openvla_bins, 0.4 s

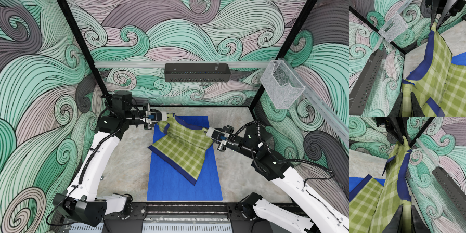R 135 59 626, -77 -34 54, 38 -92 -2, 11. L -38 -3 640, 90 -6 43, 6 100 1, 11. Camera 899, 0 -65 -76

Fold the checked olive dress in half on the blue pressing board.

126 122 103 146 125 128 0 128 128 113 136 121 122 0
